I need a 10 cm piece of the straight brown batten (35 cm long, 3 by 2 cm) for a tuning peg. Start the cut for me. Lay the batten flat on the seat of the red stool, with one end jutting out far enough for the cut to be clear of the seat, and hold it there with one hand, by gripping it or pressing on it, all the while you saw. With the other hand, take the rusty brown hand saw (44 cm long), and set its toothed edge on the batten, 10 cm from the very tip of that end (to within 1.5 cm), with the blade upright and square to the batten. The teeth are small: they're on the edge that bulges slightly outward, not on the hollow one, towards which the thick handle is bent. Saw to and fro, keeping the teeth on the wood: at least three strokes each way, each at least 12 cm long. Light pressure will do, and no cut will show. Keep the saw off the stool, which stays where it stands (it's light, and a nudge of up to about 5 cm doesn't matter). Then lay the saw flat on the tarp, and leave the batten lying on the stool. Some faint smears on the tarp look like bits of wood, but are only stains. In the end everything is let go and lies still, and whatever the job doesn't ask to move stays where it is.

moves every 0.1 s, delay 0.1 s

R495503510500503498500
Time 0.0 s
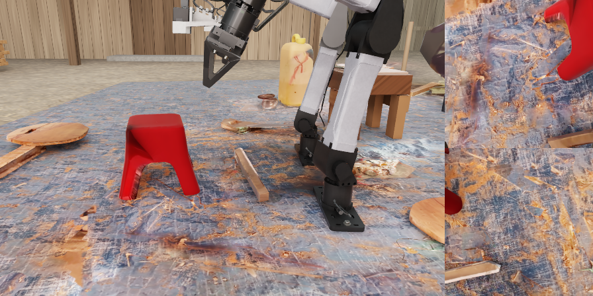C518 R504524539453588505506498600092 L496525425455589502505501600092

R491506520499506496500
R486509531499510494500
R485509539499512494500
R487507541499513494500
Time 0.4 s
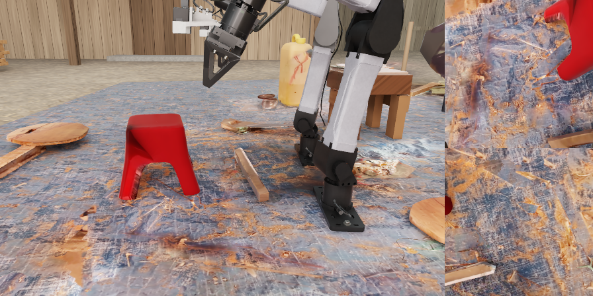C518 R500528545459591506512499599092 L496525425455589502505501600092

R493502528500509496500
R496503528500509496500
R498507531499510495500
R498510540498513493500
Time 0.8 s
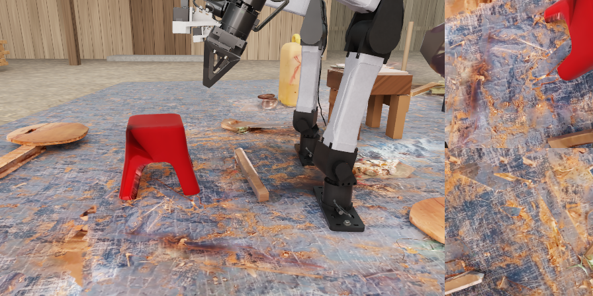C518 R496531555464593508522500598092 L496525425455589502505501600092

R499516543497513492500
R502518540497513491500
R505517539497513491500
R507517539497513492500
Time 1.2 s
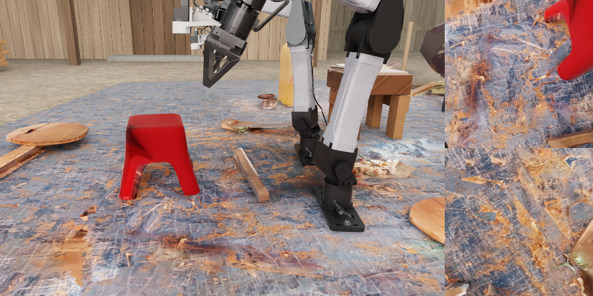C518 R494538568472595510534501594092 L496525425455589502505501600092

R510518539497512492500
R512520538496512491500
R510513525498509493500
R511514523497509493500
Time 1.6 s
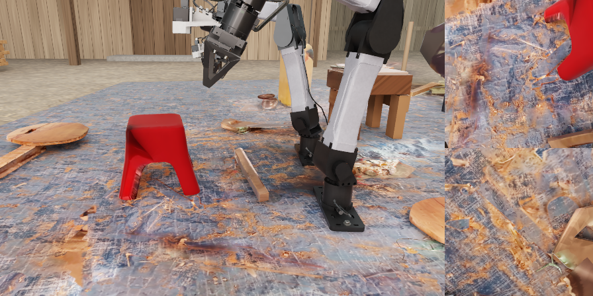C518 R495544581479597510546501589092 L496525425455589502505501600092

R513516525497509493500
R515521533496511493500
R514517525496509493500
R515519523496509493500
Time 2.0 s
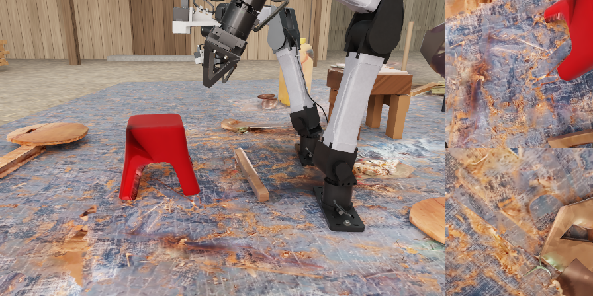C518 R497550590485598508553501585092 L496525425455589502505501600092

R515518524497509494500
R518522529496510493500
R516518523497508494500
R517520522497508494500
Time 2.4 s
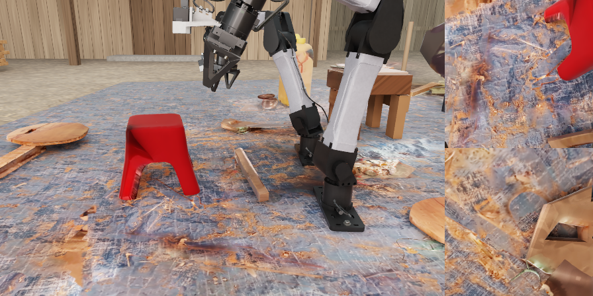C518 R501557598490599506560501580092 L496525425455589502505501600092

R515518519497507495500
R516520520497508495500
R515522520497508495500
R512516516498506496500
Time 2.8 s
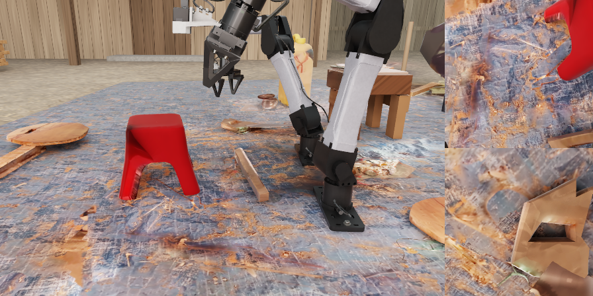C518 R505563604494600503565501576092 L496525425455589502505501600092

R508512512499505497500
R507511509499504497500
R507511509499504497500
R508512508499504497500
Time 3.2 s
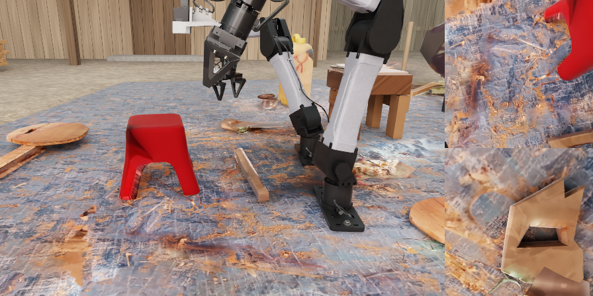C518 R507566607496600502568501574092 L496525425455589502505501600092

R508513507499503497500
R508513506498503497500
R509516505497503496500
R510516503497503495500
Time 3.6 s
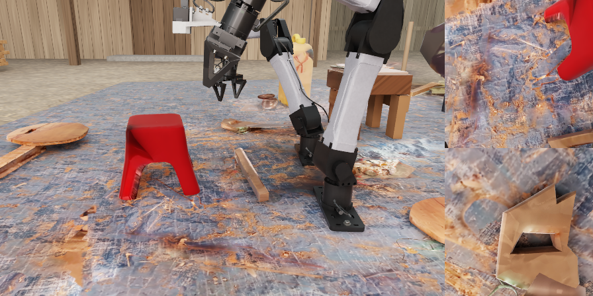C518 R507568609495600503569501573092 L496525425455589502505501600092

R508514502497503496500
R508511500497502496500
R507510499497502496500
R507510499497502496500
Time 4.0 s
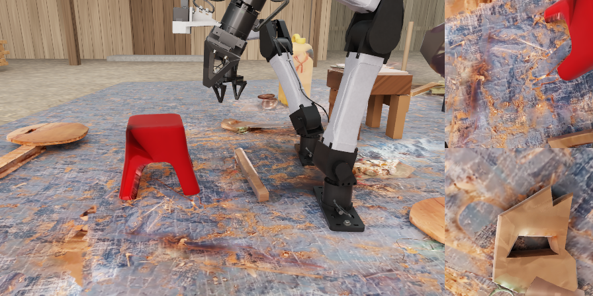C518 R508569610496600503569501572092 L496525425455589502505501600092

R507510499497502496500
R507509499497502497500
R505505499498501498500
R504502498
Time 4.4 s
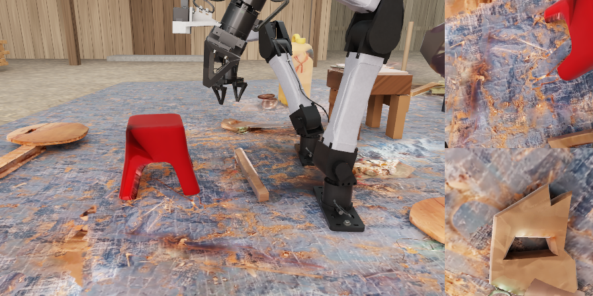C518 R509571611498600502570500571092 L496525425455589502505501600092

R502500498
R501500497
R500499498
R500500498
R500500498
R500499498
R501499498
R501500498
R500500498
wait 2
R498507503
R496515508500501500500
R492527516
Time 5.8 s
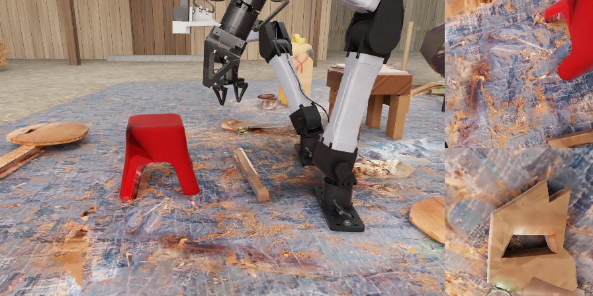C518 R509572610499600501571500571092 L496525425455589502505501600092

R489536523500502500500
R488530525502502501500
R488525526505503503500
R489516526507503505500
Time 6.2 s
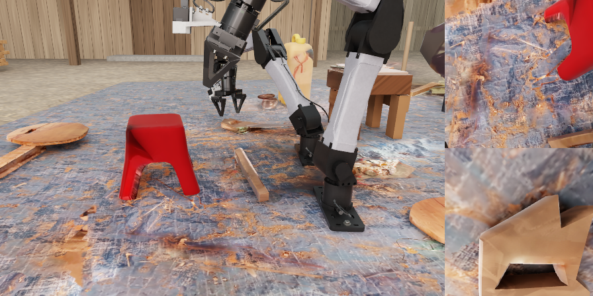C518 R509585612504600494571502570092 L496525425455589502505501600092

R490511524508502505500
R493515519506502504500
R495518514505501503500
R497519510504501502500
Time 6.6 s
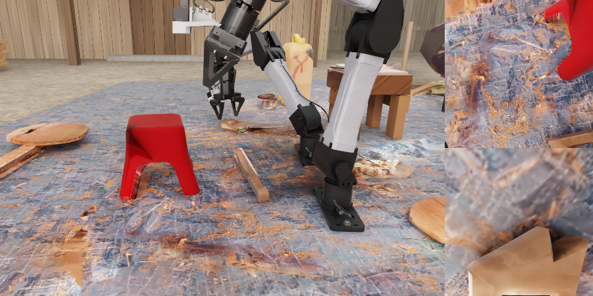C518 R507588615501600497572501570092 L496525425455589502505501600092

R497516510504501502500
R496511512504501503500
R496510512504501503500
R497511511504501502500
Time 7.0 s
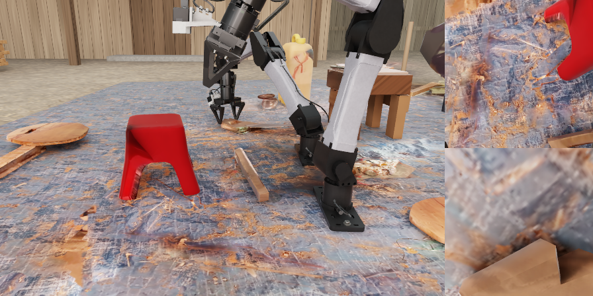C518 R507592615501600498572501570092 L496525425455589502505501600092

R498513509503501502500
R498512509503501502500
R497509509503501502500
R497507509503501502500
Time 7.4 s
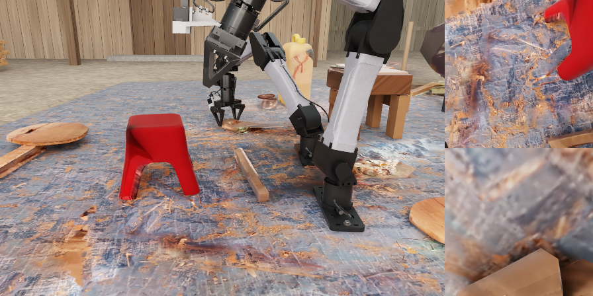C518 R507595615501600498572501569092 L496525425455589502505501600092

R497505509503501502500
R497504509503501502500
R497504509503501502500
R498504508503501502500
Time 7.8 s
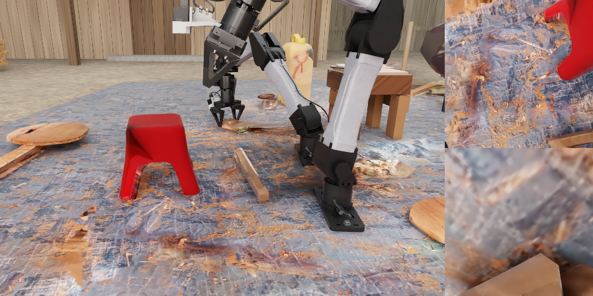C518 R507595616501600499572501569092 L496525425455589502505501600092

R498504507
R499502504
R499500503
hold
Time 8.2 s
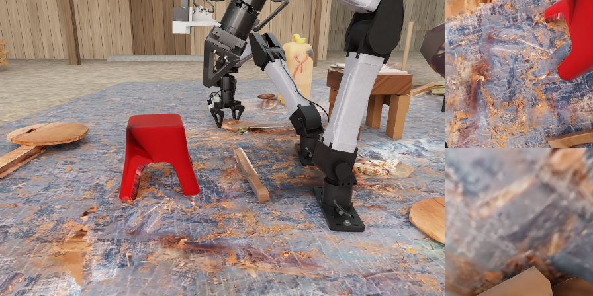C518 R507597617499600500572500569092 L496525425455589502505501600092

hold
hold
hold
R500499500500500500460
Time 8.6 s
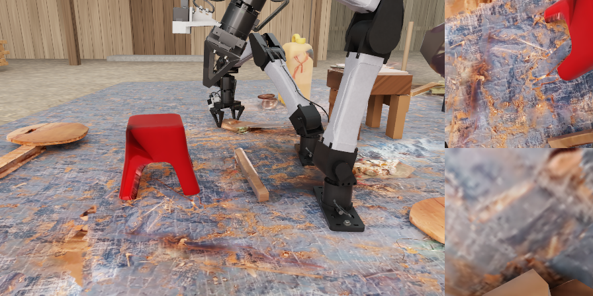C518 R506597618499600501573500569092 L496525425455589502505501600092

R500499500500500500460
R500499500500500500460
R500499500500500500460
R500499500500500500460
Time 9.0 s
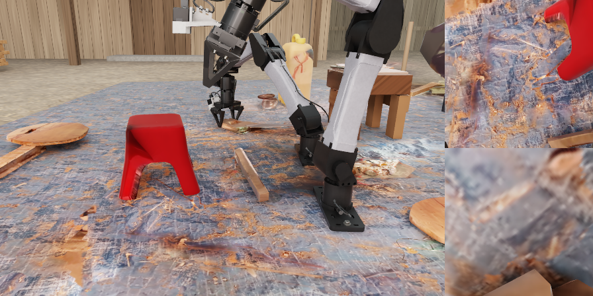C518 R506597618499600501573500569084 L496525425455589502505501600092

hold
R498492498501500499490 L500504492500501501500
R496484497503500499490 L500509485500502501500
R490472492506496500490 L502516474500503502500
R486460487509492500490 L503518469500506503500
